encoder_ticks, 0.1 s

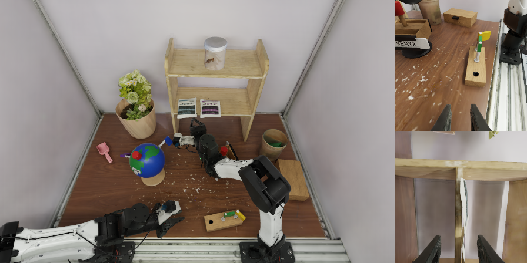R joints 36 110 60 51 19 -91, 478 -24 211, 96 29 -2, 2 2 100, 43. L joints -70 47 14 7 -1 0, 101 26 120, 31 -85 -43, -94 -34 -1, 25. Camera -125 -42 883, 64 0 -77, 0 -100 0
2462,3298,2731,2627,2266,1015,43,1246,2581,2212,2127,2038,2048,25

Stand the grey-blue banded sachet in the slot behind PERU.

2462,3301,2734,2626,2271,1016,44,1246,2581,2212,2127,2038,2048,26
